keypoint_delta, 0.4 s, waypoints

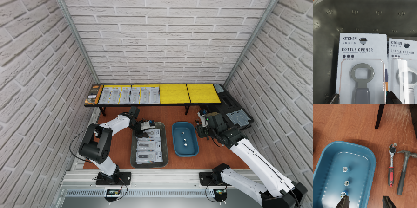R 270 689 371, -16 78 61, 96 -1 26, 42. L -56 817 399, 58 82 2, 6 -2 -100, 51. Camera 886, 1 78 63, 100 -1 0

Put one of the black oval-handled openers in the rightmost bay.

R500500500496499499505499501 L507480459513499557468499537
